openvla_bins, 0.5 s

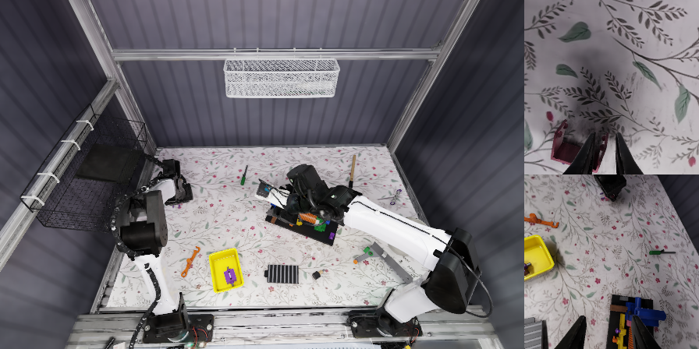R 31 98 776, -62 16 77, 27 -88 40, 45. L -323 94 1018, -12 25 96, 96 -20 17, 20. Camera 872, 0 -63 -78

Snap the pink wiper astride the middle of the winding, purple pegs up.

122 129 134 128 129 127 160 127 129 127 129 128 128 0
